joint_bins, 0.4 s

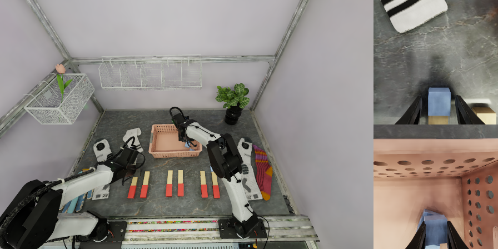R joints 32 131 104 -44 19 29, 466 -82 37, 43 -12 -89, -3 -99 12, 28. L joints -24 81 35 -20 -9 -22, 273 211 19, 41 -1 -91, -1 -100 1, 45. Camera -50 -63 790, 64 -1 -77, -2 -100 0

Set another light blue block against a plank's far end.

132 113 145 95 129 132 0 126 110 142 95 127 127 123
